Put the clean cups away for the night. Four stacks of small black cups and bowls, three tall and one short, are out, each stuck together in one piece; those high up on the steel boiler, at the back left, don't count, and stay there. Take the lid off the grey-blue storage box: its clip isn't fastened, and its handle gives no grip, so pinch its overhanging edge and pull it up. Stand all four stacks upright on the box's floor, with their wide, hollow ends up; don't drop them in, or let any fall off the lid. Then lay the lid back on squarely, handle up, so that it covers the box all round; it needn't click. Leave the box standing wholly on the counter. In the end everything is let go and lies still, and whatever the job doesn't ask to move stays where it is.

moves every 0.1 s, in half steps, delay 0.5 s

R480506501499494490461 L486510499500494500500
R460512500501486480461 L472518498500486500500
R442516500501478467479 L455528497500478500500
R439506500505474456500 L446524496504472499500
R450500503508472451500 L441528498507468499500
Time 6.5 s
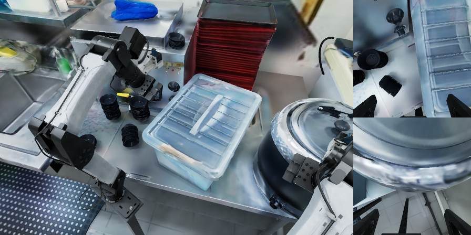C548 R583623305530588536580498439095 L476624387528589536577502436095

R460502505508472448500 L436532499507464499500
R467504507507474447500 L433536502507462499500
R465504509507474447500 L434536504507462499500
R464502507507474447500 L436536505510462499500
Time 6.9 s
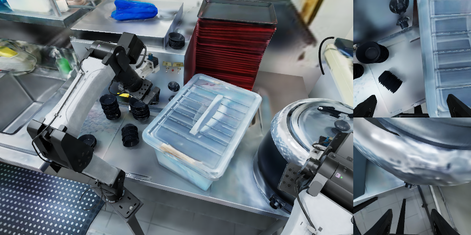C548 R575628305533586538584492447056 L472629386525590535581501441095

R467500505508474448500 L436536505510462499500
R466502503508476448500 L436536505510462499500
R466504500509476450500 L434534506510462499500
R464508502511476451500 L434536506510462499500
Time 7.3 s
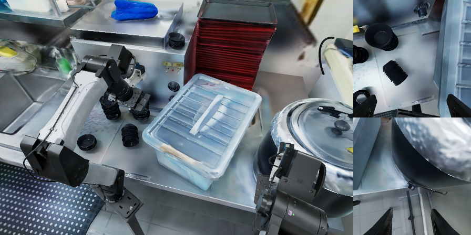C548 R564631305543576548589473463056 L461636384517591539590502457095

R468506496512478453500 L436536505510462502500
R470500496515478453500 L436536505510462502500
R473498499516478454500 L436536505510462502500
R474498501519480455500 L433536505510462502500
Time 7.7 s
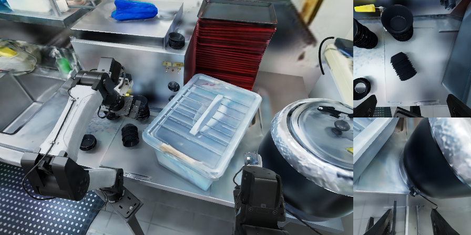C548 R554634306548563561586454481056 L451645383509590542597502475095

R474496504520478456500 L433536505510462502500
R471494506520478456500 L433534505508464503500
R471492509523480456500 L434534506510464505500
R471494515521482453500 L434534506510464505500
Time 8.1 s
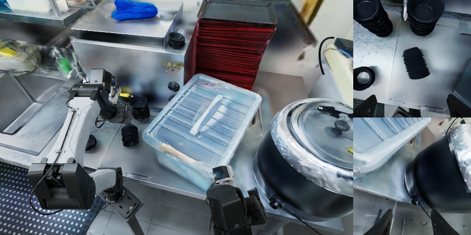C548 R544639307545551573577436497056 L441653382500590543600503494095

R470496518519482452500 L433536505510462505500
R470492523516484452500 L430534505510462505500
R465490527515484450500 L430536505509462508500
R459486530515482450500 L428536502512464508500
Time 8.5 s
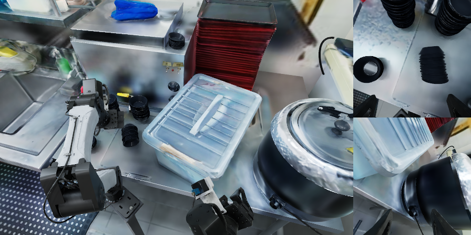C548 R537642308539537584561421506056 L431661381491590542599503514095

R455482528516482454500 L431538499514466507500
R467472520515486469500 L446522502514474504500
R465468514518486474500 L454516508515480505500
R464472513516484476500 L459510511515484505500
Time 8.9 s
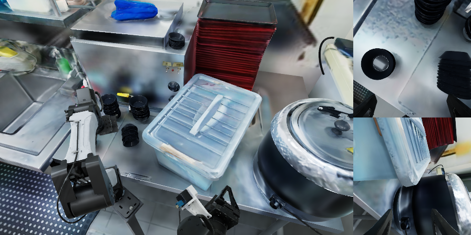C548 R531647311535524591539408509056 L421669380482590540594504533095

R461484510513482475500 L461516507514486504500
R470482508511486482500 L470512508511490504500
R475478508511488491500 L474508509511492504500
R481480508509490495500 L479506513511496504500
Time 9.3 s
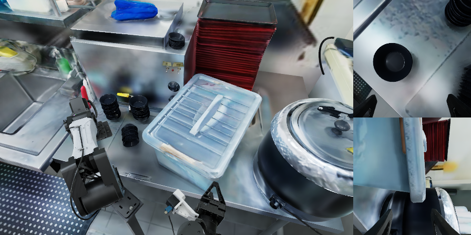C548 R525648314529512595516402508056 L412676378474589538588505548095

R485486510507492496500 L481508508510496502500
R489492509506494498500 L482508507507496502500
R489494509506494498500 L484508509507496502500
R492494509504494499500 L484508509507498502500
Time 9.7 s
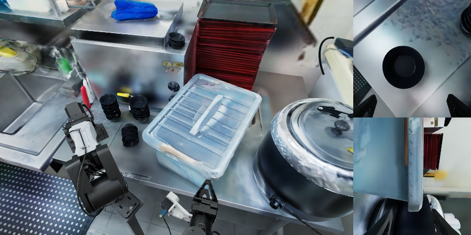C548 R521647316524505597504400504056 L407680377470587539583505555095

R494494508504494499500 L485506507507498502500
R494492505 L488502508507500502500
R494494502 L492496509505500503500
R494496502 L495496507
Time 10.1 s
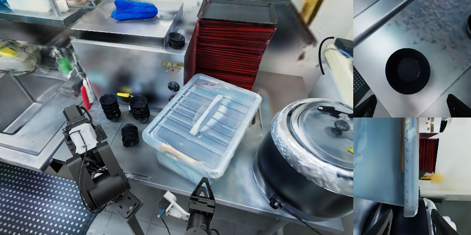C548 R518646317521502598501400502056 L404682377468586540582504558095

R496498501 L497498505
R496498501 L497498505
L498498504
hold
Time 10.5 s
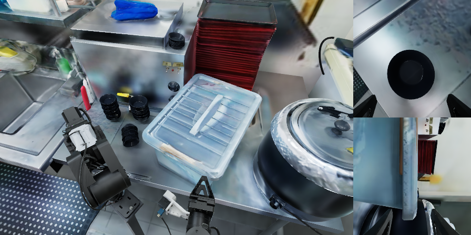C548 R518646318519501598500400501056 L403683378467585541580503559095

hold
hold
hold
R505504527 L491524511
